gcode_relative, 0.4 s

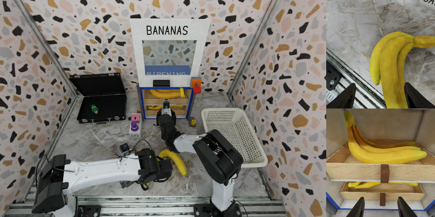R 462 -86 148, 98 2 -19, 2 -100 1, 50. L 142 77 129, 32 43 -84, 56 -80 -20, 73. Camera -60 -57 795, 64 -2 -77, -1 -100 1

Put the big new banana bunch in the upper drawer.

T1 G91 G1 X0.0 Y0.0 Z0.0 A0.0 B0.0 C0.0 S50.1
T2 G91 G1 X12.7 Y14.8 Z-31.7 A-0.3 B0.2 C0.1 S72.2
